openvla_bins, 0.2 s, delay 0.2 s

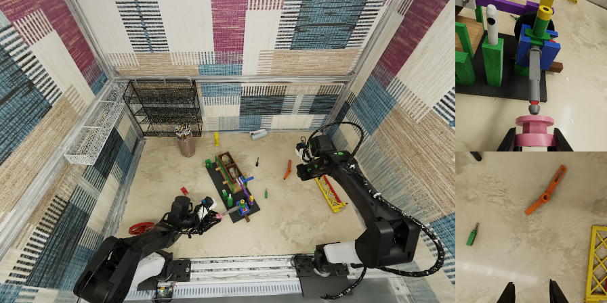R 322 94 825, -5 28 96, 96 -25 12, 31. L -49 285 827, 84 8 54, 42 54 -73, 33. Camera 889, 0 -63 -78

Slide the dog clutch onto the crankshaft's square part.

128 128 128 128 128 128 86 130 129 128 128 128 128 0
